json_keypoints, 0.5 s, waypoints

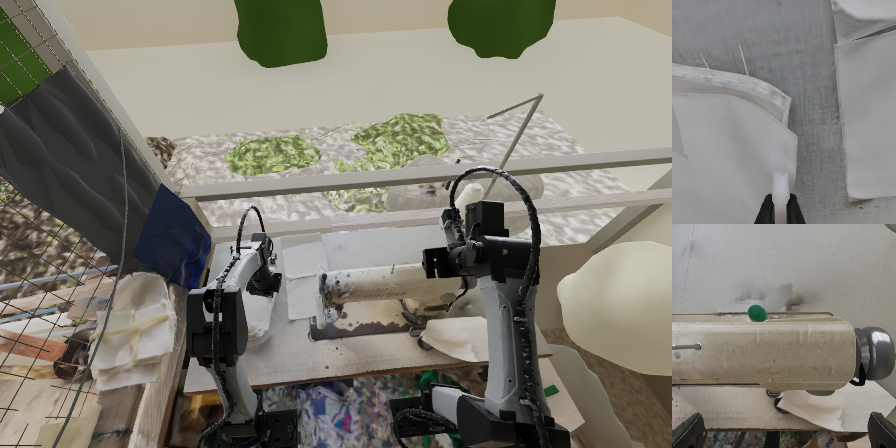R 274 -270 323, 48 0 -88, 0 -100 0, 93. L 363 213 55, -3 0 -100, -14 -99 0, 8. Camera -49 1 902, 63 -3 -78, -8 -100 -3
{"right": {"points": [216.5, -270.4, 428.4, 274.0, -213.4, 323.3, 274.5, -326.6, 323.2]}, "left": {"points": [367.0, 213.0, 175.0, 361.4, 199.1, 55.1, 365.3, 227.0, 55.0]}}

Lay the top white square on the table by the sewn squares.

{"left": {"points": [366.6, 211.9, 188.7, 364.5, 201.9, 68.7, 367.0, 221.7, 68.7]}}
